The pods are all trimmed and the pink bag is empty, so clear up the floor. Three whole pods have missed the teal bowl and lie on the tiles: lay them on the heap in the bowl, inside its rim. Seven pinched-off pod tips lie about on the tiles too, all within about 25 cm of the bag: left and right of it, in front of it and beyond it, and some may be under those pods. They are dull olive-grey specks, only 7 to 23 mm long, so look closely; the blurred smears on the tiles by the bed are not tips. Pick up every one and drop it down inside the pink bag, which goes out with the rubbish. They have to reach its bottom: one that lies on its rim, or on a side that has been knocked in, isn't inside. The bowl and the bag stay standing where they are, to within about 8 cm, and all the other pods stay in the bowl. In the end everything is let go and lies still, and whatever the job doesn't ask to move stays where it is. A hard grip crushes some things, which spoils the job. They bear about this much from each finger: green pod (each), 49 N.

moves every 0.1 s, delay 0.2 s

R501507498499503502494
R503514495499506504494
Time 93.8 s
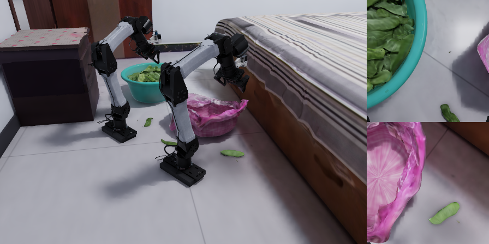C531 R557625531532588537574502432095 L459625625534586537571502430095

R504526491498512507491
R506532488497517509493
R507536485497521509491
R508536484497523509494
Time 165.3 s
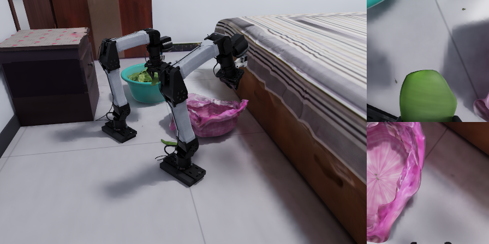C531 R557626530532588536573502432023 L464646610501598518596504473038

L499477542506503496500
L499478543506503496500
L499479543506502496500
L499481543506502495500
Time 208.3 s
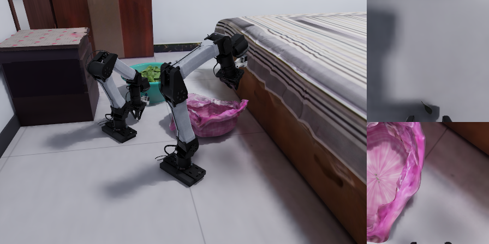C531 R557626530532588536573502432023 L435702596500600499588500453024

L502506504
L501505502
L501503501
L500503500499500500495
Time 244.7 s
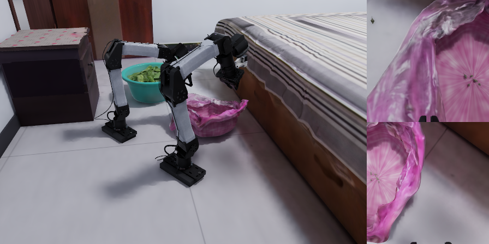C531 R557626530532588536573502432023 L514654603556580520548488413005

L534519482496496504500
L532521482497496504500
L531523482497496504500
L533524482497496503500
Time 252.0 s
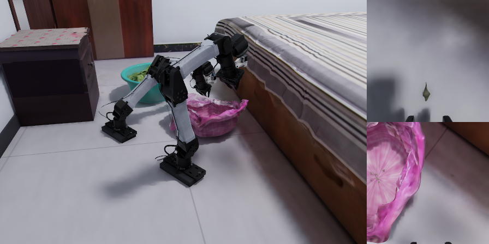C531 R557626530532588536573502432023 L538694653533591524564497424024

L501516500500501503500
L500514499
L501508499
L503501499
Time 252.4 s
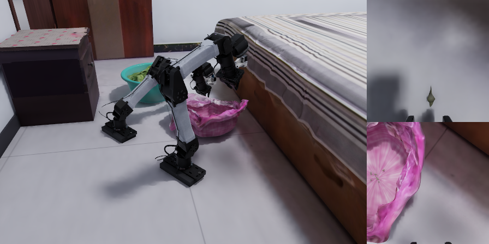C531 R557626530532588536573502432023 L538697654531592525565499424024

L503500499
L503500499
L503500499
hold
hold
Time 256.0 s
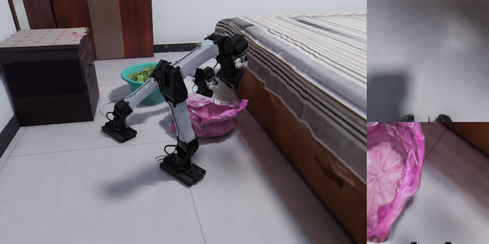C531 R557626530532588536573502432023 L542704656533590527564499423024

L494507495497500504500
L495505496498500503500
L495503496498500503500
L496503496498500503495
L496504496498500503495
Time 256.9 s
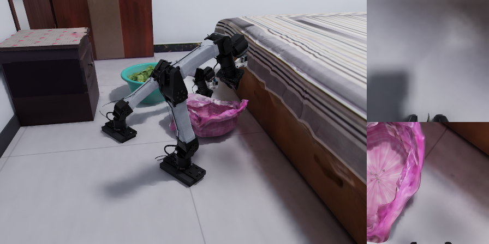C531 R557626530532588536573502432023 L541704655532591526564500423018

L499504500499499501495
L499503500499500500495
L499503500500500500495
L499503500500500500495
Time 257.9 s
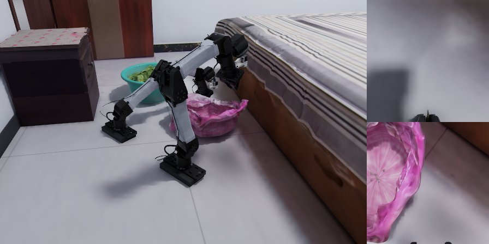C531 R557626530532588536573502432023 L541704655531592525564500423006

L491463493
L495463497
L502464501503500496500
L506464504504500494500
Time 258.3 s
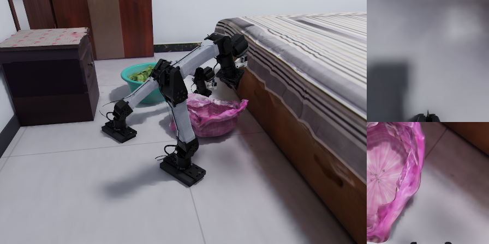C531 R557626530532588536573502432023 L537704652526594522564500423007

L508463505505499493500
L508463505505500493500
L509464506505500493500
L512466508505500492500
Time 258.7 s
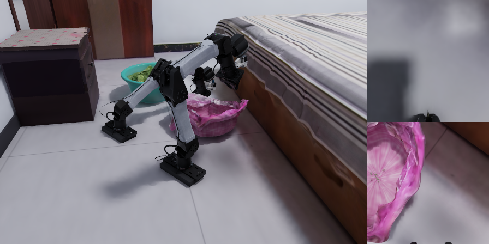C531 R557626530532588536573502432023 L535703651524595520564500423007

L511473507505500493500
L509482506504500495500
L507491505503500496500
L506497504502500497500
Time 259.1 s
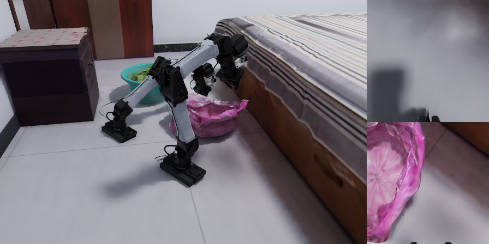C531 R557626530532588536573502432023 L536696652528593523564500423007

L504499503
L502500502
hold
hold
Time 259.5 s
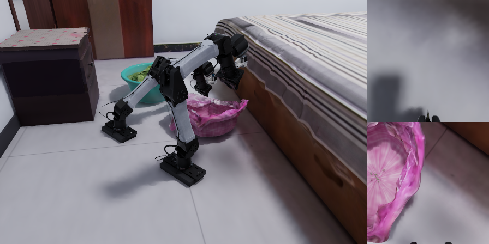C531 R557626530532588536573502432023 L538694653530592525564500423007

L499502499
L499502499
L498502499
L498503499
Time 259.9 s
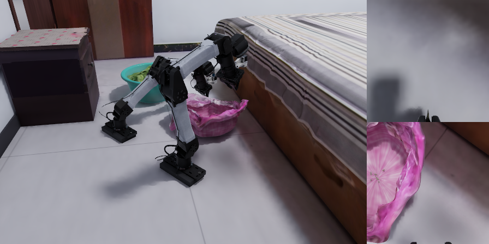C531 R557626530532588536573502432023 L538694653531592525564500423007

L498502499
L499502499
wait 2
L498490497499500500500
L497479495498500498500
L495461486497501497500
L495446477496501496500
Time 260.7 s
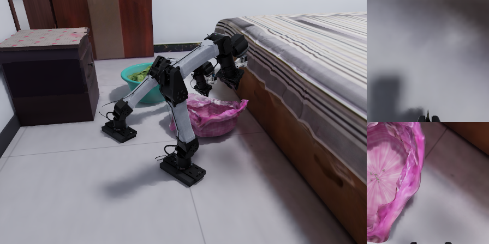C531 R557626530532588536573502432023 L538694653531592525564500423007

L495441462495502497500
L496445449494502498500
L497461445494503501500
L495477448493502503500
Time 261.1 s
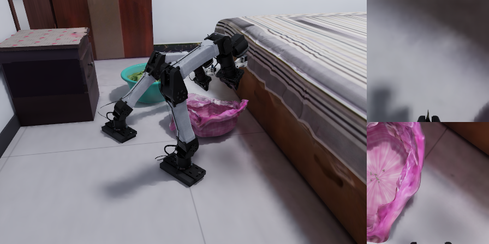C531 R557626530532588536573502432023 L538677647536590524563496423007

L494491453493501504500
L492498456493500505500
L493500455493500505500
L496497456494500503500
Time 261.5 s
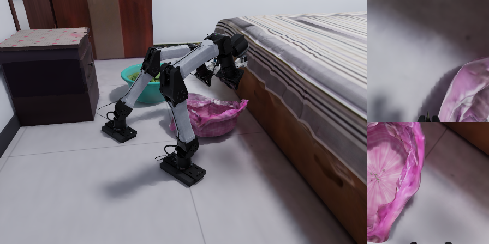C531 R557626530532588536573502432023 L539665630538590520559492420007

L498498454495500503500
L498501453495500503500
L498505455496500503500
L498508457496500503500
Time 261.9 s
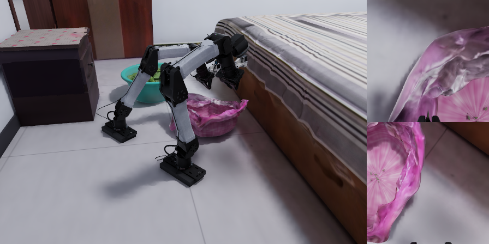C531 R557626530532588536573502432023 L539663616537592514558489419007

L500512459496499503500
L503513461497499501500
L505520464497499501500
L507524467497499501500
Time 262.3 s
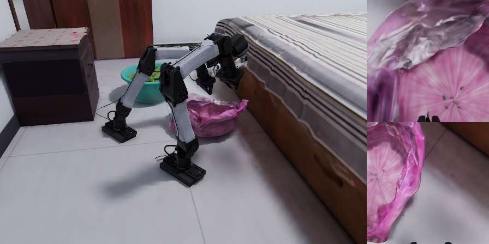C531 R557626530532588536573501432023 L539665600535593509556487418007

L509528475
L510529481498498500500
L509528488
L509525493499499500500
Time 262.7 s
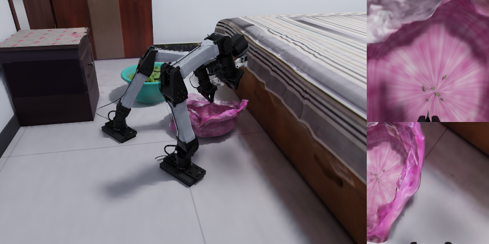C531 R557626530532588536573501432023 L540672588533594505555485418007

L507526495
L505527495498499502500
L504527495498499503500
L504526496498500503500
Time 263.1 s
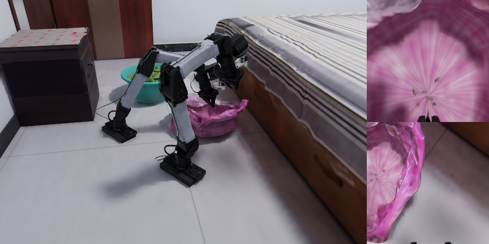C531 R557626530532588536573501432023 L541676585535594505556483419007

L503528496499500504500
L502530496499500504500
L501529496498500505500
L500529497499500505518
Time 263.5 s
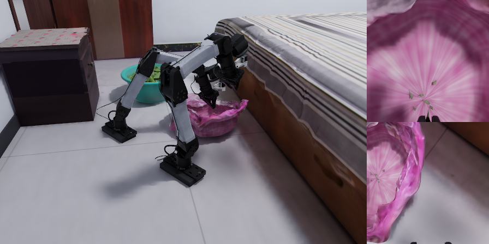C531 R557626530532588536573501432023 L542678584537593505556482419007

L500528499499500505518
L500527499499500505511
L500525499499500505500
L499524499499500505500
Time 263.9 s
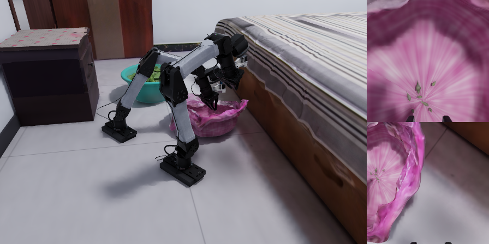C531 R557626530532588536573501432023 L543679583537593504556482419024

L499524499499500505500
L499524499499500505500
L498521499499500505500
L498512499499500503500
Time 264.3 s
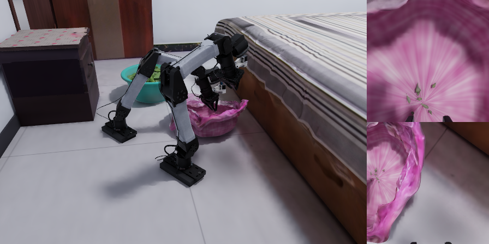C531 R557626530532588536573501432023 L543681584536593504556482419024

L499503499
L500498499
L500498500
L500498500
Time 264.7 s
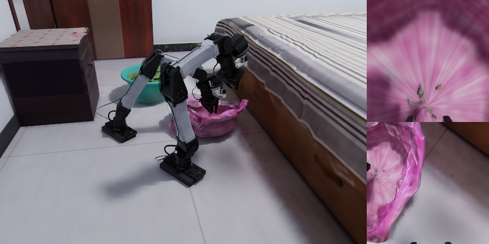C531 R557626530532588536573501432023 L543686583532595503557483419024

L500498500
L500498500
hold
L500498500
L500498500
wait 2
L498488498501501500506
L495477495502503500506
L489458492503505499509
L486438491504506497506
L481418494505508495509
L476410498506509495506
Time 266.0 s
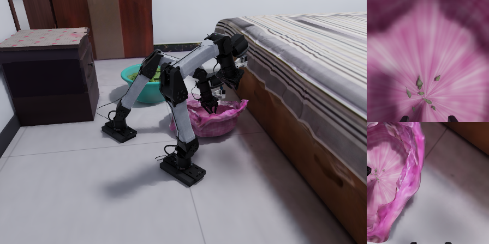C531 R557626530532588536573501432023 L540684581530595502555485418034

L469414502507510496507
L463422503507510499500
L458428505507510501500
L457430505507511501500
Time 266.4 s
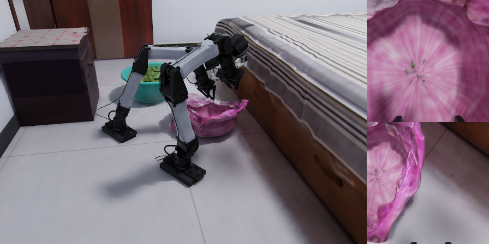C531 R557626530532588536573501432023 L536658579538592503547483413044

L464449505506508501500
L471468506504506502500
L480487506503503503500
L489495506502502503500
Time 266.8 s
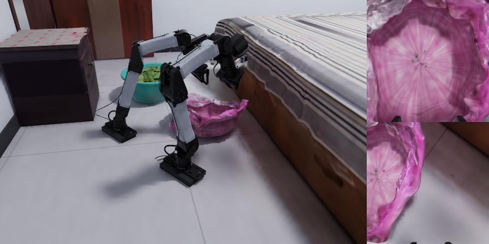C531 R557626530532588536573501432023 L528638578542591504538486409045

L493495505
L496494505
L497494505
L498493505
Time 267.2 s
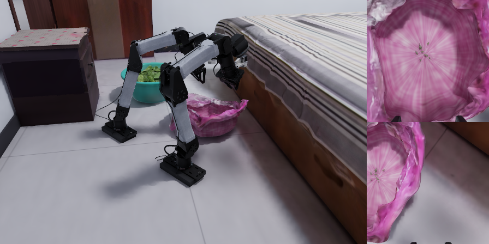C531 R557626530532588536573501432023 L524637578538592503537488408045

L499494505
L499496504
L499499502
hold
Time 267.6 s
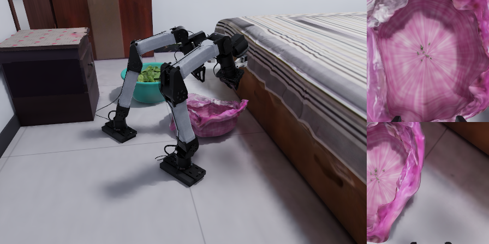C531 R557626530532588536573501432023 L524636579539592504536488408045

hold
hold
hold
hold
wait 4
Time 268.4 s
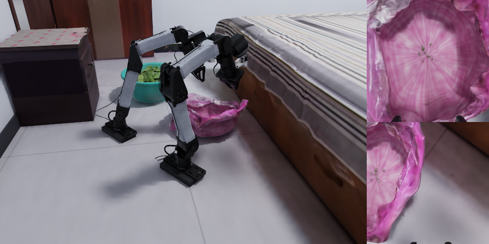C531 R557626530532588536573501432023 L524636580539592504536489407045

hold
hold
hold
hold
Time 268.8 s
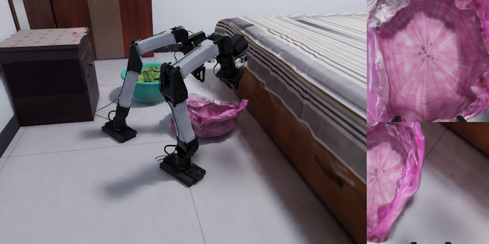C531 R557626530532588536573501432023 L524636580539592504536489407045

done
